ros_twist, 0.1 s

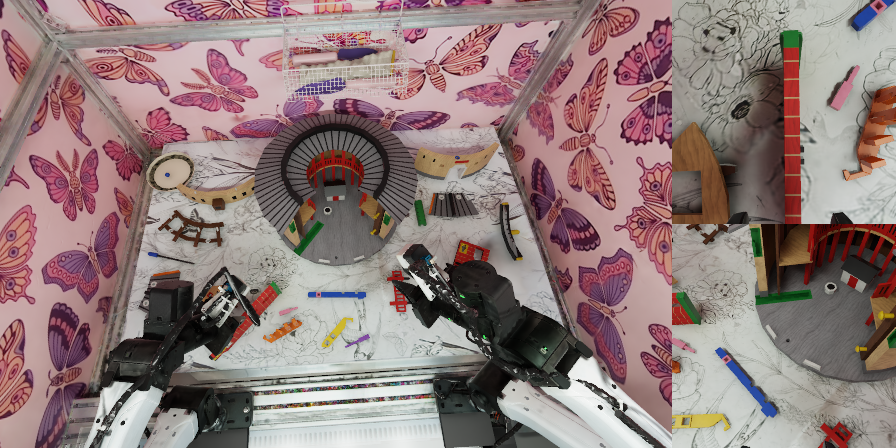R 206 -124 249, 60 55 -59, 68 -73 1, 30. L 185 227 130, 41 -35 -84, -69 -73 -3, 35. Camera 25 7 869, 44 -2 -90, -6 -100 -1

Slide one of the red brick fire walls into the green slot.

right_twist: {linear: {x: 0.000, y: 0.000, z: 0.000}, angular: {x: 0.00, y: 0.00, z: 0.00}}
right_gripper: {position: 0.030}
left_twist: {linear: {x: 0.000, y: 0.017, z: -0.013}, angular: {x: 0.04, y: 0.04, z: 0.02}}
left_gripper: {position: 0.036}
